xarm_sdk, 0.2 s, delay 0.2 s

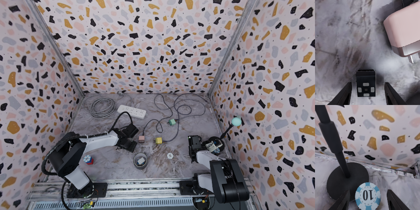R 192 -447 75, 24 -91 -34, -96 -26 1, 59. L 241 99 21, 20 -8 -98, -39 -92 0, 52. Camera -135 -52 887, 65 -4 -76, -3 -100 3
right.set_servo_cartesian([192.3, -447.1, 74.5, 177.7, -70.2, -72.5])
right.set_gripper_position(524)
left.set_servo_cartesian([241.1, 98.8, 20.7, -179.9, -12.5, -23.1])
left.set_gripper_position(464)

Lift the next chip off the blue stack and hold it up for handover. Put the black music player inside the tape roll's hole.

right.set_gripper_position(529)
left.set_servo_cartesian([244.3, 99.4, 18.4, -179.8, -13.1, -22.9])
left.set_gripper_position(462)
